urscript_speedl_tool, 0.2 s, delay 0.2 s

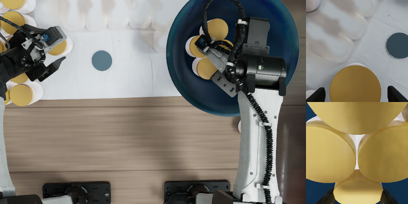R 222 755 -60, 12 99 -8, 64 -2 76, 53. L -224 766 4, 46 84 30, 54 1 -84, 75. Camera 855, 3 98 -18, 100 -3 0

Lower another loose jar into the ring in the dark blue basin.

speedl(in_tool([0.000, 0.000, 0.000, 0.00, 0.00, 0.00]), a=5) # right
rq_move(76) # right
speedl(in_tool([0.000, 0.000, 0.000, 0.00, 0.00, 0.00]), a=5) # left
rq_move(141) # left
